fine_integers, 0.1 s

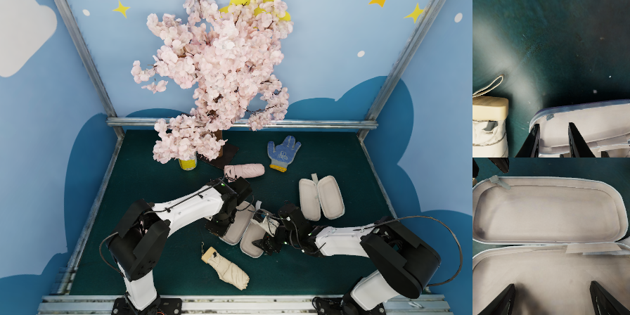R 238 -46 18, 32 63 -70, 88 -47 -1, 79. L 242 92 62, 8 5 -100, 89 -46 5, 28. Camera -122 67 891, 63 -3 -78, -1 -100 3
23821,-4647,1795,-22115,-13203,-9096,7862,24179,9184,6244,26772,16278,1501,2793

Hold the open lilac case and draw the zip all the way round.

22315,-6222,-259,-22647,-13325,-8266,7955,24291,9095,5882,26746,16272,1483,2824
